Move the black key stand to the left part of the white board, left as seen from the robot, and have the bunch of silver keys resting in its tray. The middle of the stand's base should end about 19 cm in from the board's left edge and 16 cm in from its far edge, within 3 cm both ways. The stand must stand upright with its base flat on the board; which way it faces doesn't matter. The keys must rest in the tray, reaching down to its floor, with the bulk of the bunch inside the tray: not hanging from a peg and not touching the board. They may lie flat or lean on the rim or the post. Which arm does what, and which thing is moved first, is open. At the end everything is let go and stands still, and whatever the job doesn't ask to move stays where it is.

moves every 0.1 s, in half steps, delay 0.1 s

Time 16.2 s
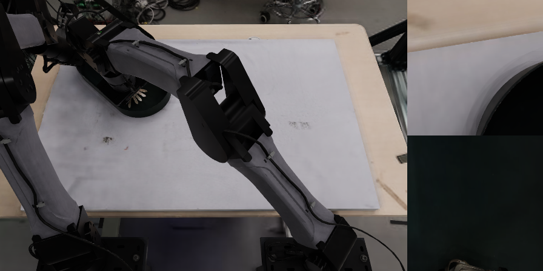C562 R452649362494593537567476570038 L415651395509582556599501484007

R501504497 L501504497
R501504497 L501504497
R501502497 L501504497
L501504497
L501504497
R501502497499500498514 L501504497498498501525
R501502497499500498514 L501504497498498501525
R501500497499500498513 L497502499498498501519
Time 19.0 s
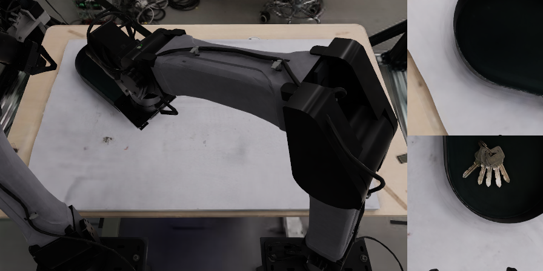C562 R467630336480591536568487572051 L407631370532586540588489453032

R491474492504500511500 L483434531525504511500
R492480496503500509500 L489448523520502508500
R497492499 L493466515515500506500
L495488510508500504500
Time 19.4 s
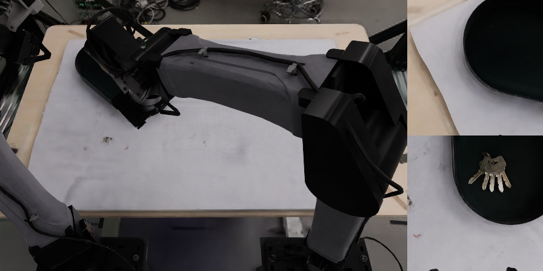C562 R466626336475589538569489571051 L406623373530583547587496451032

R503506501 L494500508
L496506506
L497508503
L498508501
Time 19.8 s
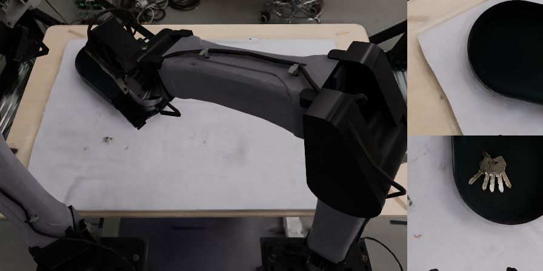C562 R466626335475589538569489571051 L405622374529582549587498451032

L500508500
L499508498
L501510497
L501510497
L501508497
L501510497
L501510496
L501508497
L501508497
L501508497
L501508497
L501508497
L499506498
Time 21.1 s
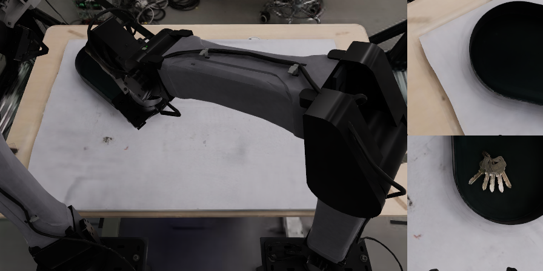C562 R466626335475589538569489571051 L405623374529582549587499451032

L499504498
L499504498
L499504498
L499504498
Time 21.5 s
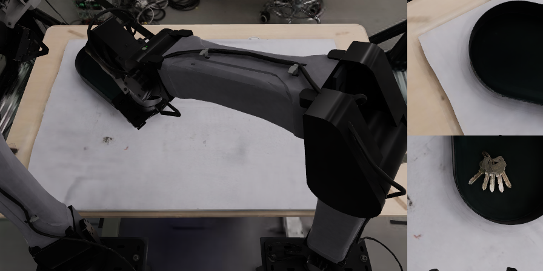C562 R466626335475589538569489571051 L405623374529582549587499451032

L500504500
L499504498
hold
hold
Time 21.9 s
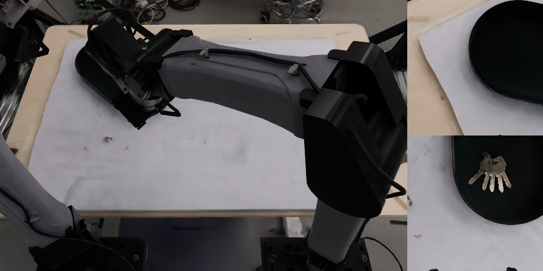C562 R466626335475589538569489571051 L405623374529582549587499451032

done
